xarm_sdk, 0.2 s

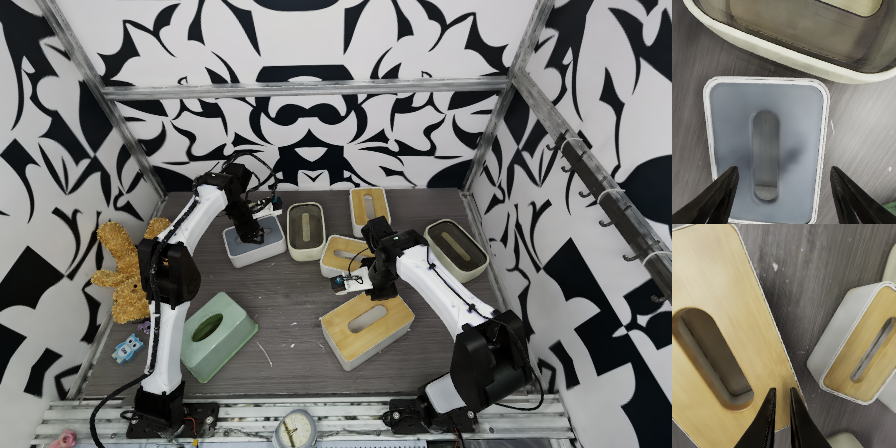R 262 -166 135, 13 22 -97, 97 19 17, 14. L 486 161 100, 15 -19 -97, -91 -40 -6, 78. Camera -133 -87 888, 63 0 -77, -1 -100 -1
right.set_servo_cartesian([261.8, -166.2, 135.1, 170.2, -10.7, 102.9])
right.set_gripper_position(125)
left.set_servo_cartesian([485.9, 160.6, 100.4, -176.4, -13.4, -66.9])
left.set_gripper_position(699)

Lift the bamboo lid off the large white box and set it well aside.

right.set_servo_cartesian([209.5, -161.9, 130.2, 180.0, -0.5, 119.5])
right.set_gripper_position(46)
left.set_servo_cartesian([463.5, 169.3, 95.9, -180.9, -8.9, -67.7])
left.set_gripper_position(688)
